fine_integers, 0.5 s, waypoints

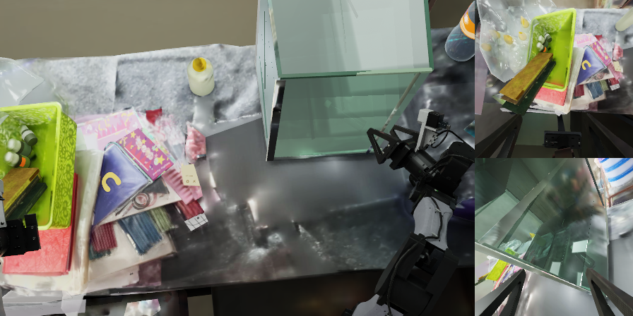R 430 -434 179, 84 51 -19, 27 -70 -66, 92. L 271 359 313, 47 2 -88, 2 -100 -2, 92. Camera -11 -49 1431, 31 -4 -95, -11 -99 0
42994,-43426,17895,-19642,1853,-13001,9200,27073,35920,31289,-30267,-196,-7600,9200

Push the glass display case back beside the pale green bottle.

44158,-39863,19243,-19142,805,-12575,9200,27069,35915,31293,-30269,-195,-7601,9200
